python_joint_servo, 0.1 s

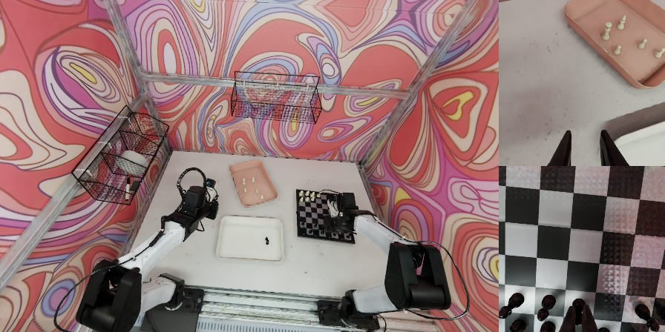R joints 3 88 47 -30 0 0, 312 -292 46, 32 2 -95, 4 -100 0, 7. L joints -14 69 36 -8 0 1, 336 218 134, 73 -19 -66, -25 -97 0, 22. Camera -93 53 882, 65 3 -76, 7 -100 3
right.servo_j([0.044, 1.533, 0.816, -0.524, 0.004, -0.003])
right.gripper.move(0.007)
left.servo_j([-0.247, 1.203, 0.632, -0.141, 0.005, 0.010])
left.gripper.move(0.022)

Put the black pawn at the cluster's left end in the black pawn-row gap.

right.servo_j([0.044, 1.533, 0.820, -0.530, 0.004, -0.003])
right.gripper.move(0.019)
left.gripper.move(0.023)
